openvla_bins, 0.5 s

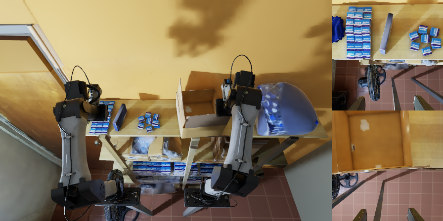R 246 0 745, 1 16 99, 100 -1 -1, 45. L -286 14 757, 1 7 100, 100 0 -1, 54. Camera 968, -2 -56 -83

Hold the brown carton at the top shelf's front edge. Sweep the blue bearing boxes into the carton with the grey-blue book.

164 86 214 99 122 119 123 124 129 225 130 142 144 148
